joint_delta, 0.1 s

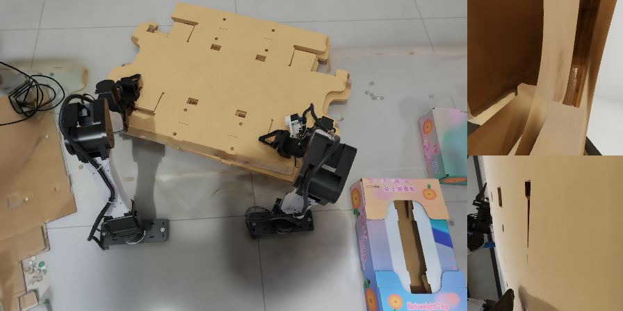R joints -28 92 36 -35 -58 -5, 256 -203 63, 40 75 -52, -16 -50 -85, 53. L joints 8 125 56 45 26 -83, 527 229 45, 88 -31 -36, 36 -6 93, 44. Camera -146 -32 1007, 36 -6 -93, -7 -100 4

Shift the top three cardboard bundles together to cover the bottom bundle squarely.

R498495480499513545490 L480496509508538509487
